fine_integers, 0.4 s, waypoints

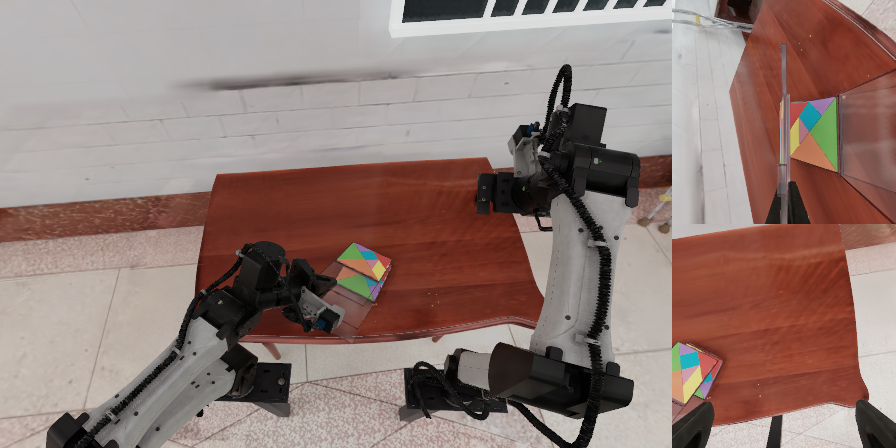R 279 -278 310, 49 0 -87, -2 -100 -1, 94. L 176 40 150, 40 -76 -52, -53 27 -80, 2. Camera -117 11 831, 54 3 -84, 4 -100 -1
27941,-27808,30997,-30306,394,-7927,9400,17559,3961,14952,-10941,24510,-15139,198

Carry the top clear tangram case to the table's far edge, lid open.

27939,-27805,31005,-30304,394,-7930,9400,23087,-129,17870,-10881,22715,-15998,12
